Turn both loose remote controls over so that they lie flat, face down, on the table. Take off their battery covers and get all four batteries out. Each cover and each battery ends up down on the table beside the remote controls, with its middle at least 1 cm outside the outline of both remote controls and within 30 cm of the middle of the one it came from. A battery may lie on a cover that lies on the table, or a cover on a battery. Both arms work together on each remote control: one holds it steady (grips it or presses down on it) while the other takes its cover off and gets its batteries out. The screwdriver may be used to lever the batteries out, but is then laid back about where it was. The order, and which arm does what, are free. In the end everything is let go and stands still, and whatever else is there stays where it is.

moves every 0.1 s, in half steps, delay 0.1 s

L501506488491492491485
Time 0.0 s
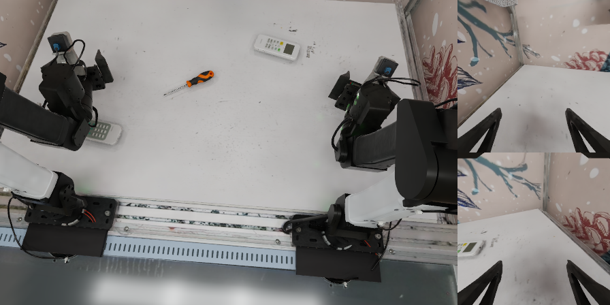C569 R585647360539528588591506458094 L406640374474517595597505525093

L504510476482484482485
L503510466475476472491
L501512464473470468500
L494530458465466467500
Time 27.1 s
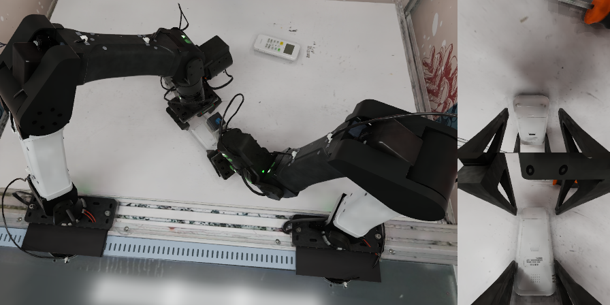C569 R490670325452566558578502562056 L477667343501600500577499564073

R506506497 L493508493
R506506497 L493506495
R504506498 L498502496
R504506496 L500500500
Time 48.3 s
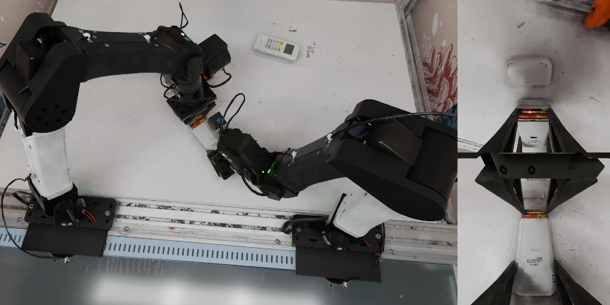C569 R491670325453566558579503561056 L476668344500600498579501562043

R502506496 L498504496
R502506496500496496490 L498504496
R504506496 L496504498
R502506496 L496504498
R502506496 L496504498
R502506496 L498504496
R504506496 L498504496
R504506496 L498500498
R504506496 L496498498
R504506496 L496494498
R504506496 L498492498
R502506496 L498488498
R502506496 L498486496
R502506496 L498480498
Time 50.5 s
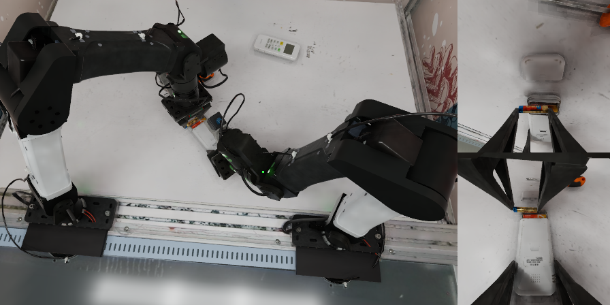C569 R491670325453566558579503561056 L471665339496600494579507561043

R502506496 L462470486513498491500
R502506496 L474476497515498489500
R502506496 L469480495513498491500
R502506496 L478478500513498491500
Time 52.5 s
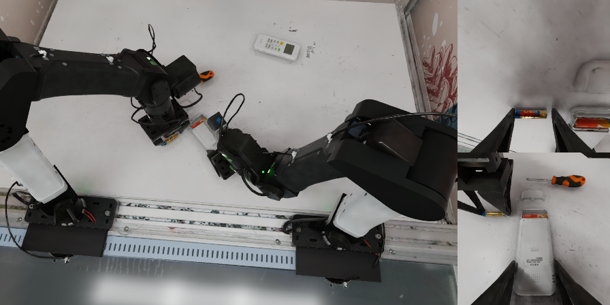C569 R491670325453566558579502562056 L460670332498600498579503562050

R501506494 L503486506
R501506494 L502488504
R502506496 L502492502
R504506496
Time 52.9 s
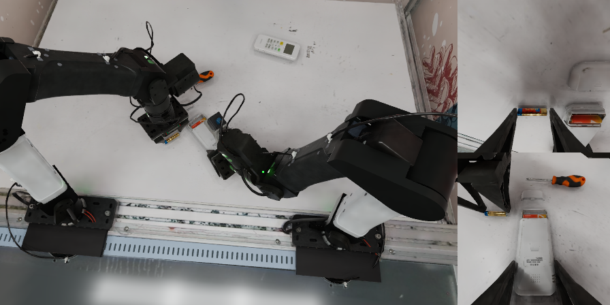C569 R491670325453566558579502562056 L460669332500600500579500562047

R502506496
R502506496
R502506496
R502506496
R502506496
R502506496
R502506496
R502506496
R502506496
R502506496
R502506496
R502506496
R502506496 L500484500
R501506494 L500468500
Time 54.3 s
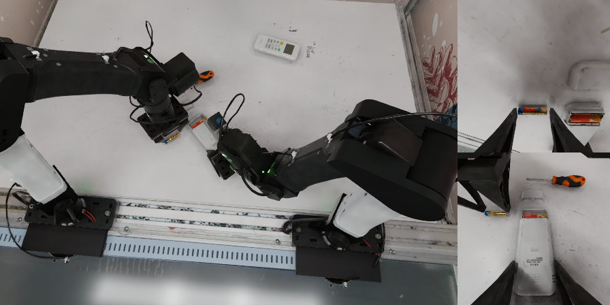C569 R491670325453566558579502562056 L460668332499600500579501562047

R501506494 L509460507
R502506496 L515462515
R504506496 L529480529500500500500
R502506496 L538498539
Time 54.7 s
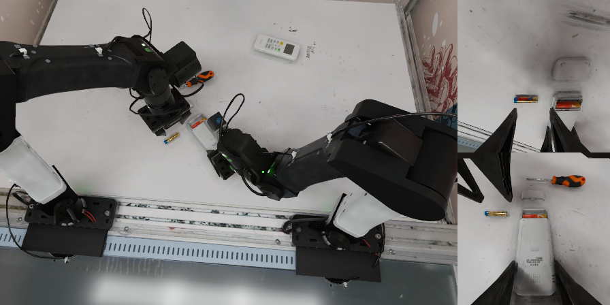C569 R491670325453566558579502562056 L463662335502600502579497562047

R502506496 L542516544
R502506496 L538524543497500506500
R502506496 L527520534
R502506496 L522518524
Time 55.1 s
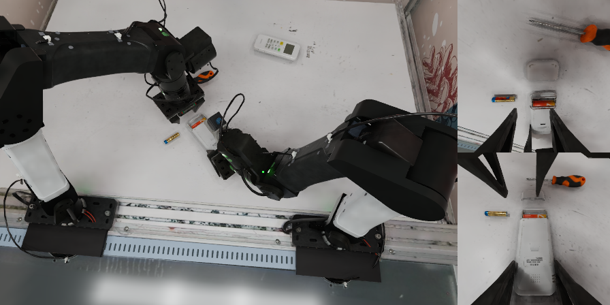C569 R491670325453566558579502562056 L471661343503600503579496562047

R502506496 L522520518
R502506496 L515522511
R502506496 L512526497
R502506496 L507526485
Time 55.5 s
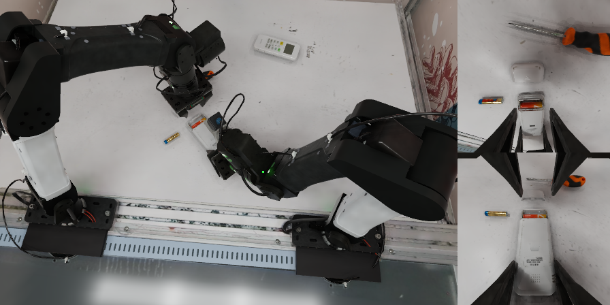C569 R491670325453566558579502562056 L475661346503600503579496562047

R502506496 L508526483
R502506496 L510528481
R502506496 L510532481
R502506496 L508534481
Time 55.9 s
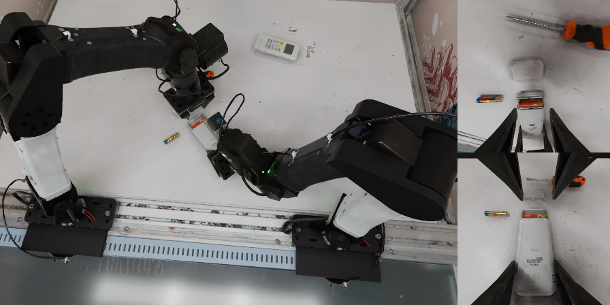C569 R491670325453566558579502562056 L476661345503600503579496561047

R502506496 L507534485
R502506496 L503532488
R501506494 L499532490
R501506494 L495530490
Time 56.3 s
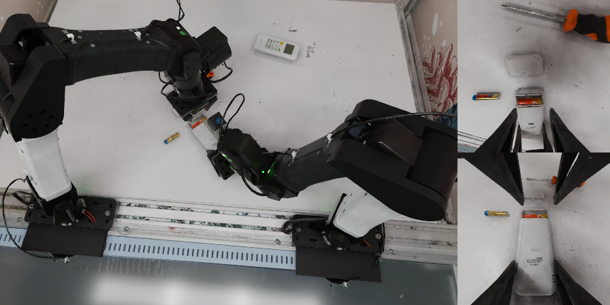C569 R491670325453566558579502562056 L478662344503600503579496561047

R502506496 L495530490
R504506496 L495530490
R504506496 L497526492
R502506496 L500516496
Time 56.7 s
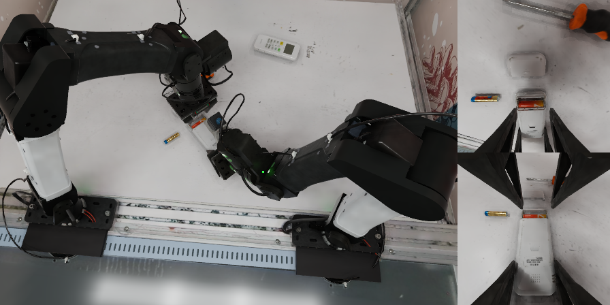C569 R491670325453566558579502562056 L477664343501600502579498562047

R502506496 L500506498
R502506496
R502506496
R502506496
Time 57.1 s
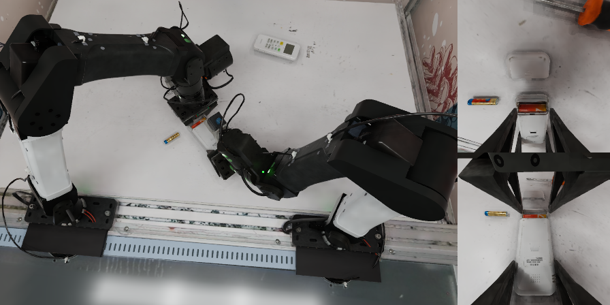C569 R491670325453566558579502562056 L477666343500600502578499562047

R502506496
R502506496
R501506494
R501506494
R502506496
R504506496
R502506496
R502506496 L500500498
R502506496 L500502498
R502506496 L500504498
R502506496 L500504500
R502506496 L502504500500500500500
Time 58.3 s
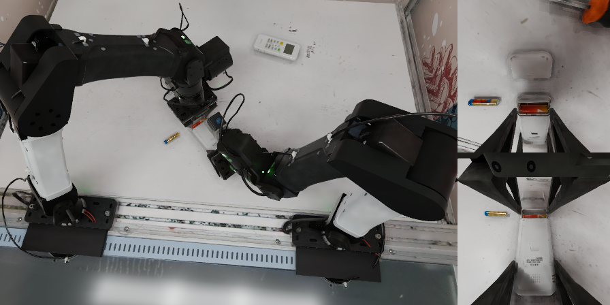C569 R491670325453566558579502562056 L477667342500600501578500562047

R501506494 L502504500
R501506494 L502506500
R502506496 L500506500498500502500
R504506496 L498508500
R502506496 L498510500
R502506496 L498512500
R502506496 L498512500
R502506496 L498512500
R502506496 L498512500
R502506496 L498512500
R502506496 L498510500
R502506496 L498506500
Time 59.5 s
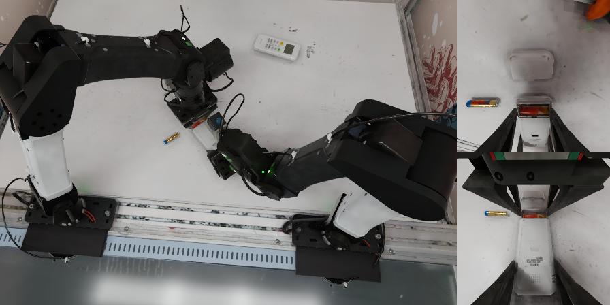C569 R491670325453566558579502562056 L477668342499600501579500562047

R502506496 L498504500
R502506496 L498504500
R501506494 L498504500
R501506494 L498504500
R502506496 L498504500
R504506496
R502506496
R502506496
R502506496
R502506496
R502506496 L500502498498500502489
R502506496 L500502498498500502489
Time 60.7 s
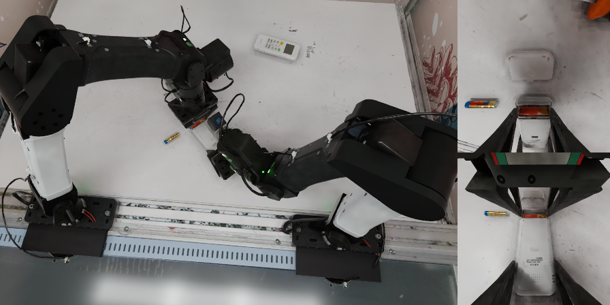C569 R491670325453566558579502562056 L477668342499600501579500562045

R502506496 L496502496498500502493
R501506494 L496502498498500502494
R501506494 L496502496498500502494
R502504496 L498502496498500502504
R502506496 L498502496
R502506496 L496502498
R502506496 L496502498
R502506496 L498502498
R502506496 L498502496
R502506496 L498502496
R502506496 L498502498
R502506496 L496502498
R502506496 L496502498
R502506496 L498502496
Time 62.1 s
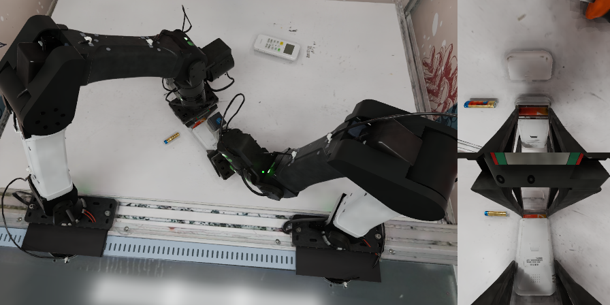C569 R491670325453566558579502561056 L477668342499600501579501562043

R501506494 L498502496
R501506494 L498502496
R502506496 L496498498
R502506496 L496496498
R502506496 L498492498
R502506496 L498488496
R502506496 L498486496
R502506496 L498482496
R502506496 L498478496
R502506496 L496472496
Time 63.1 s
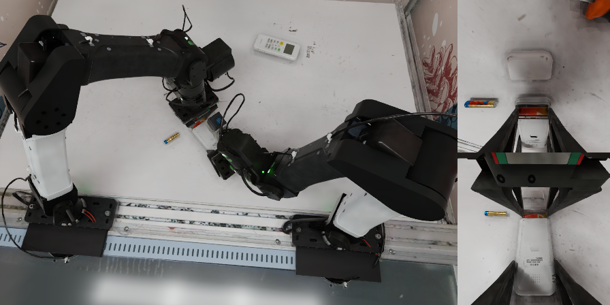C569 R491670325453566558579502561056 L477668342498600500579501562043

R502506496 L496456498
R502506496 L496442498
R502506496 L487438485
R502506496 L477436474
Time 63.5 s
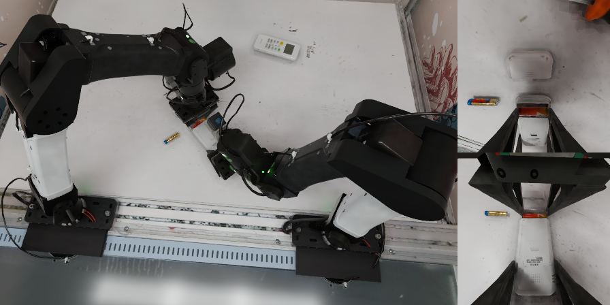C569 R491670325453566558579502562056 L477667342497600499578503562043

R501506494 L459450454504500496500
R501506494 L448462441505498493500
R502506496 L468464459509498489500
R504506496 L487468473512498483500
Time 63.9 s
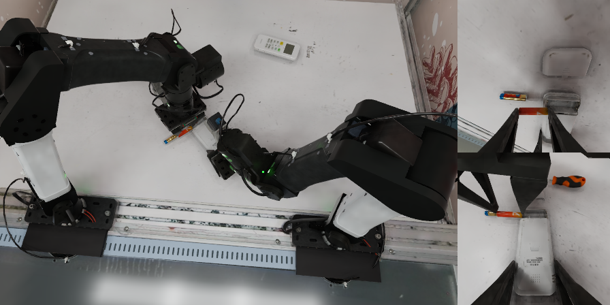C569 R491670325453566558579502562056 L466665332491599495578510562043

R504506496 L500474484514498481500
R502506496 L496478480512498481500
R502506496 L505472489512498481500
R502506496 L516478500514498481500
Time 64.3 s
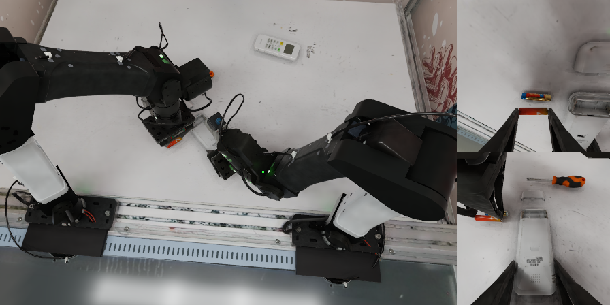C569 R491670325453566558579502562056 L462666327491600495578510562043

R501506494 L523484508512498481500
R501506494 L523490508512498483500
R502506496 L525488512512498483500
R504506496 L525488512510498483500
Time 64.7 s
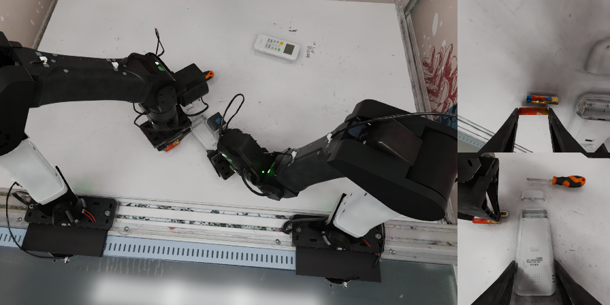C569 R491670325453566558579502562056 L461668326493600496578508562043

R504506496 L525488514510498483500
R502506496 L525492514510498483500
R502506496 L525498514511500485500
R501506494 L525496512509500485500
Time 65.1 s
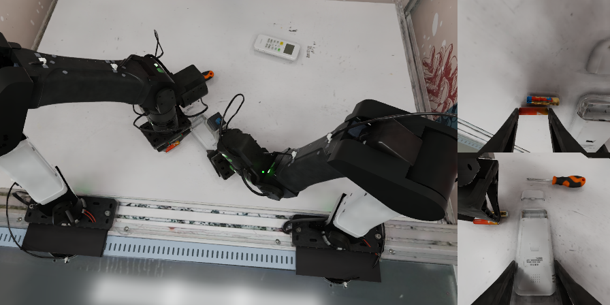C569 R491670325453566558579502562056 L461669326493600497578507562043

R501506494 L523496512509498485500
R502506496 L523496512509498485514
R504506496 L523496512509500485500
R502506496 L525494512509500487500
